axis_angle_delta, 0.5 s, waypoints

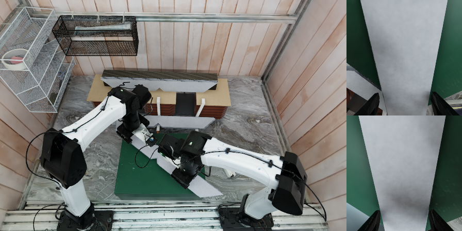R 125 -76 141, 1 1 -100, 76 -64 0, 67. L 293 125 143, 0 0 -100, -75 66 -1, 66. Camera -123 -11 898, 56 -2 -83, -2 -100 1

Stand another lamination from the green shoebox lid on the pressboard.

right gripper: 6.6
left position: -0.2 0.1 -0.2; rotation: 0.28 0.47 0.84 0.8; gripper: 6.6
